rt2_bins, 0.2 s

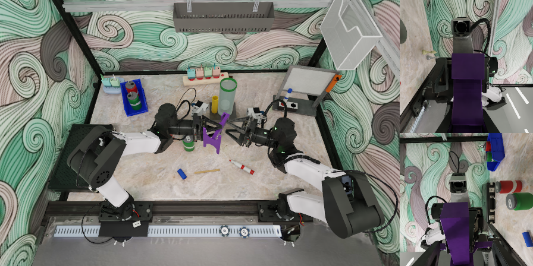R 254 -91 217, 35 94 -2, -3 -1 -100, 59. L 240 -49 226, -7 -100 0, 0 0 100, 28. Camera -157 2 876, 51 2 -86, 0 -100 -2

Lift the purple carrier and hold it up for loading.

0 129 133 128 128 129 130 99 128 128 128 128 128 128 255
